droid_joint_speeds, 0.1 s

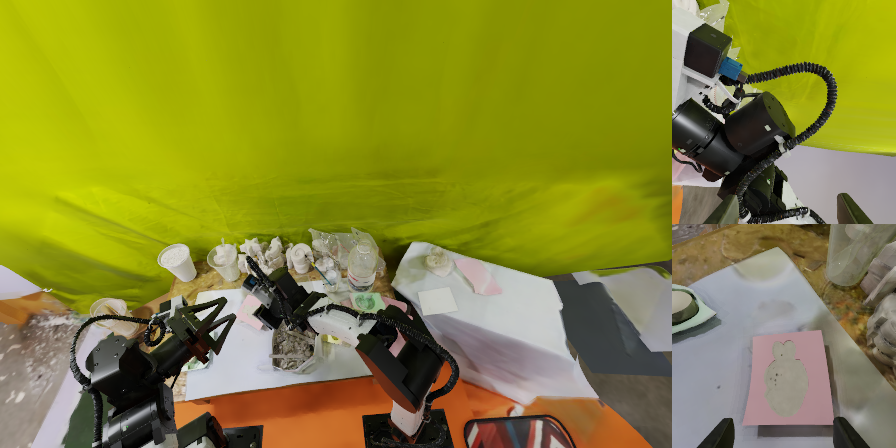R joints 45 101 60 -2 -14 -10, 305 131 110, 34 68 -65, 88 -48 -3, 55. L joints 27 28 35 -18 71 -87, 205 154 310, 71 -70 -6, 13 5 99, 56. Camera -55 -58 862, 65 -4 -76, -7 -100 -1

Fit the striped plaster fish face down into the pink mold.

[0.00, 0.00, -0.02, 0.03, 0.01, -0.02, 0.41, 0.00, 0.00, 0.00, 0.00, 0.00, 0.00, 0.40]
